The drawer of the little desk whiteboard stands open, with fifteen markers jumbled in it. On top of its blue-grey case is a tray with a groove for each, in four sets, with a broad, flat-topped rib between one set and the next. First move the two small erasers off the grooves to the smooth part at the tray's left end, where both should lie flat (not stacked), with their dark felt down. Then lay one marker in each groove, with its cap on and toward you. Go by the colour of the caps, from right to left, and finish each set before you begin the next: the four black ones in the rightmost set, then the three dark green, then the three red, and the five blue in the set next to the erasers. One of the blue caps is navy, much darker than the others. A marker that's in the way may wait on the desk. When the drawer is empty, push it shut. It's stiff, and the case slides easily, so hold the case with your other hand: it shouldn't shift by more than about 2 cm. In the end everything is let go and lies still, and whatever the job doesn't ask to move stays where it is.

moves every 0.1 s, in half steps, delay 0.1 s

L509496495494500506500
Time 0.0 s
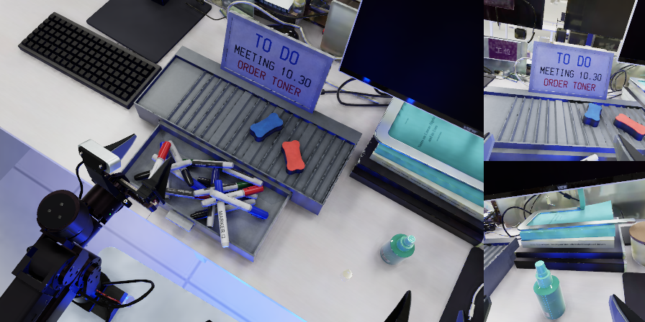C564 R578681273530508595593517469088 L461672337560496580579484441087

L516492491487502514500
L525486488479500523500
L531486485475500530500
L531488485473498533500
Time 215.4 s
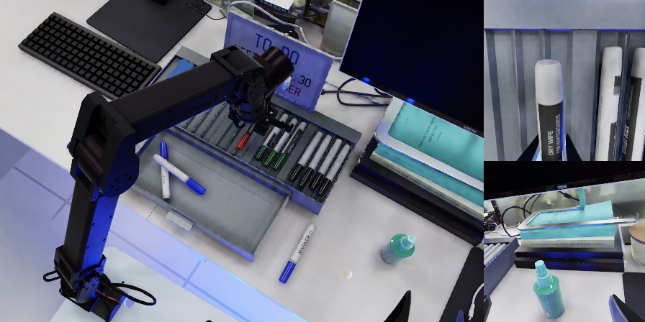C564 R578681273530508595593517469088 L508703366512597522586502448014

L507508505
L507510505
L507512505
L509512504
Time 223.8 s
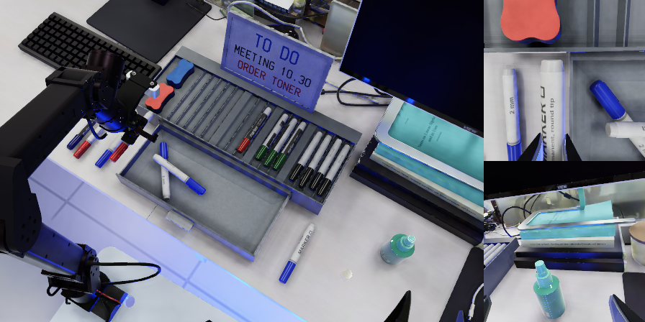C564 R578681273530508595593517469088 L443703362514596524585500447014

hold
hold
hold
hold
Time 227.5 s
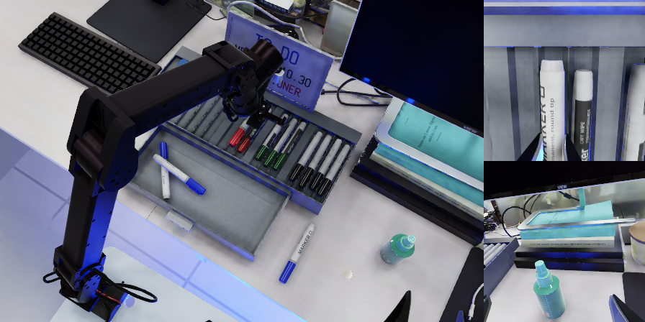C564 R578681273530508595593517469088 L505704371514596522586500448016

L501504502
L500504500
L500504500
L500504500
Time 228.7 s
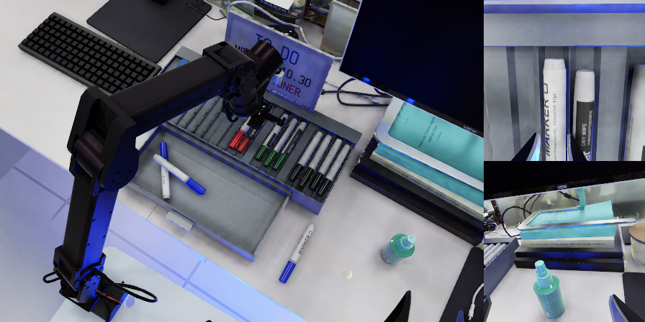C564 R578681273530508595593517469088 L504703371513597522585500448020

L435466497498500501506
L423484497
L423492497497500502500
L427492497
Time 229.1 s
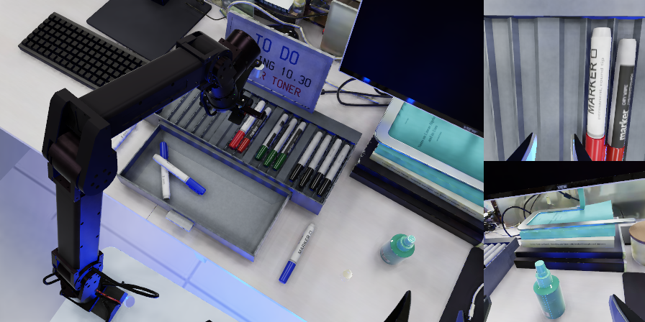C564 R578681273530508595593517469088 L493699371512597521586501449025

L426492498498502501500
L456494499
L456494499
L443498495497504499500
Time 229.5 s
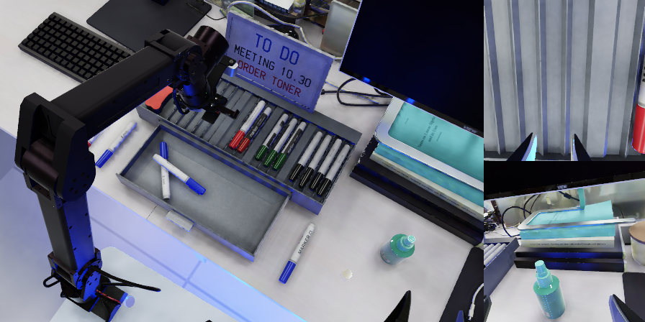C564 R578681273530508595593517469088 L481698370511598519586501449025

L424494499497502502500
L454494500
L454498496
L442500494497502499500
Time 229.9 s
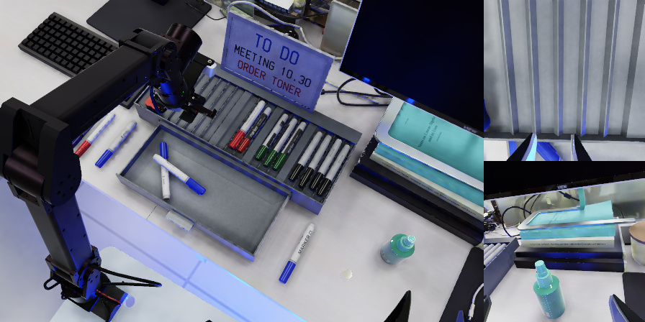C564 R578681273530508595593517469088 L470698371510598518585501448025

L424500499497500502500
L456498499
L456502495
L442504494497504499500
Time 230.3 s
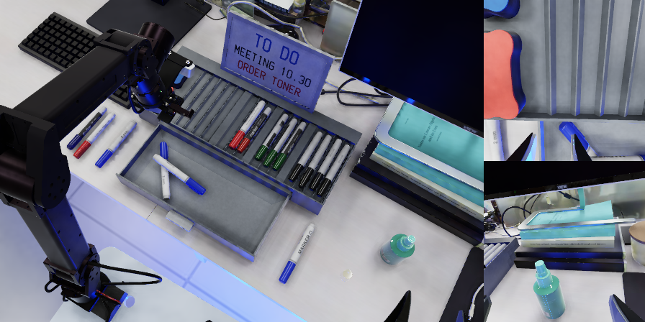C564 R578681273530508595593517469088 L458699370509598515585501448025

L424504499
L454500500
L458502498497504499500
L446504498
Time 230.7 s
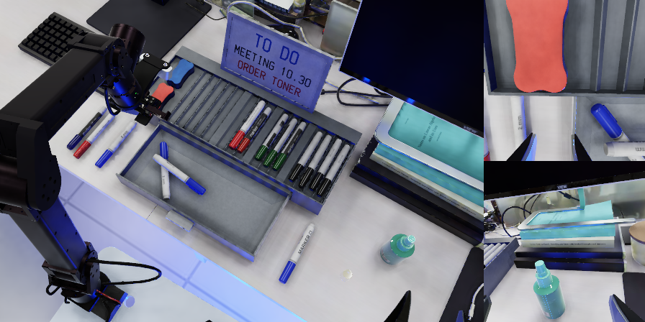C564 R578681273530508595593517469088 L446700370508599514585500447025

L425510496497500502500
L456506495
L458504498498504501500
L446506498
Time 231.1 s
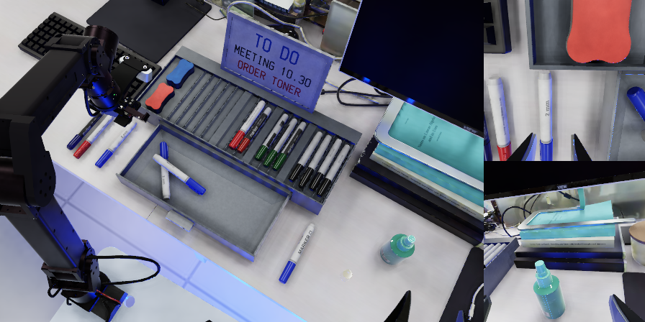C564 R578681273530508595593517469088 L435702370507599513585501448025

L430510498496502500500
L460506497
L470504499
L470504499
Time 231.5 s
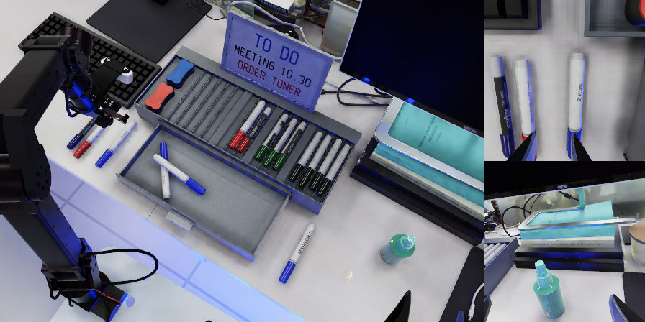C564 R578681273530508595593517469088 L425704370506599511585501448025

L464506497497500499500
L472504499
L483502498
L486500499
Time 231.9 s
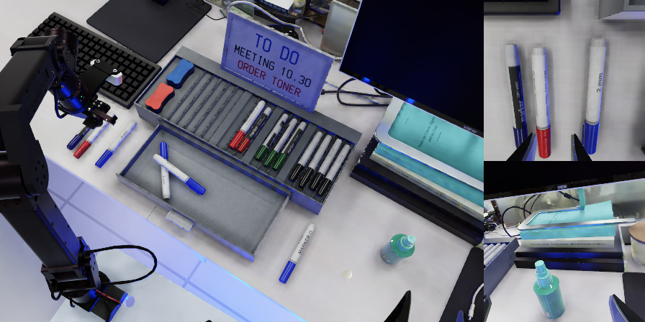C564 R578681273530508595593517469088 L419705370506599510585500448025

L488500500
L488502500499502498500
L488502500
L488500500499500498500
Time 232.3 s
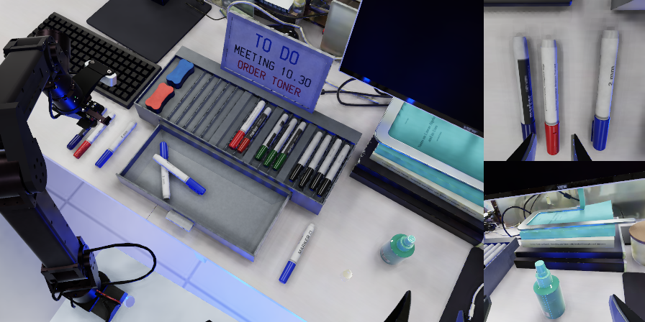C564 R578681273530508595593517469088 L416705370506599510585500447025

L489500501
L496500500
hold
L504498500
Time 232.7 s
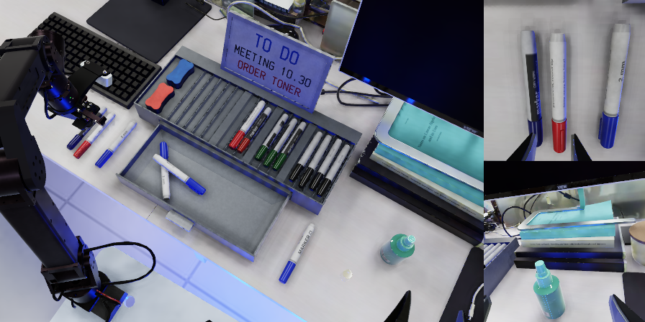C564 R578681273530508595593517469088 L414706370505599509585500447025

L504498500
L504498500
hold
hold
hold
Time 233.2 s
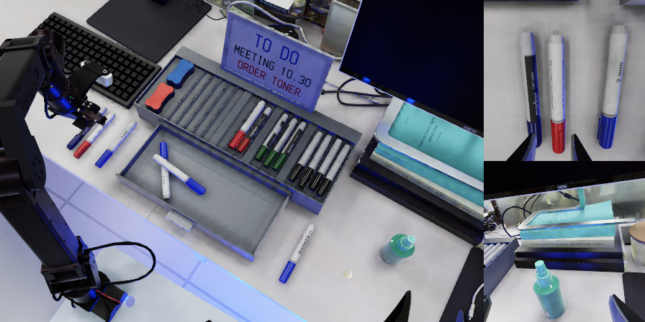C564 R578681273530508595593517469088 L414706370506599509585500447025

hold
hold
L501522502
L503544505
L504558507
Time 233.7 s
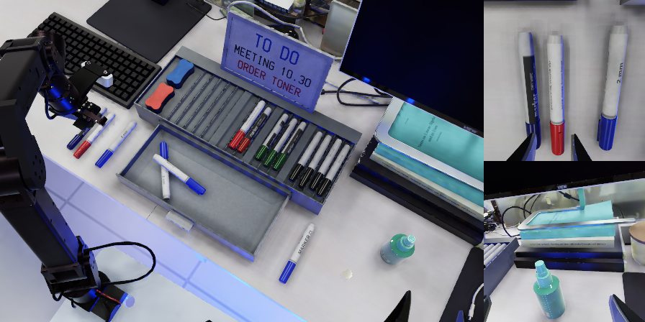C564 R578681273530508595593517469088 L415709370507599509585499447025

L503556510
L500544509
L499536507
L499526507
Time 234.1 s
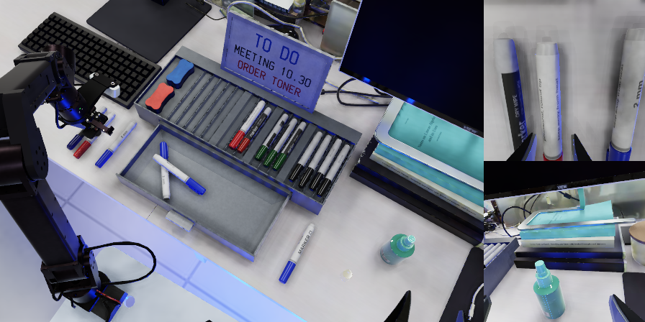C564 R578681273530508595593517469088 L415718371507599509584499446025

L500524504
L501514502501498502481
L500506500501498502481
L498502501499498503490
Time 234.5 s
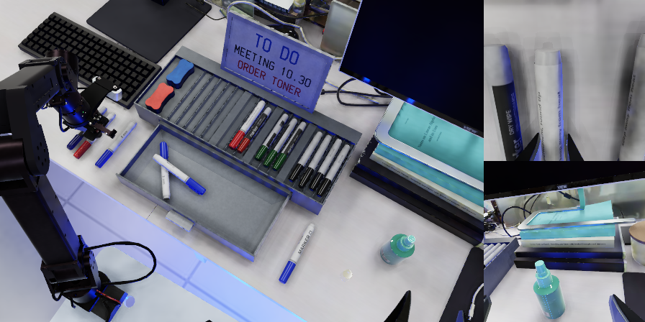C564 R578681273530508595593517469088 L415721371507599509585499447014

L498502501499498503493
L498502501499498503493
L497502499501498502493
L497484499
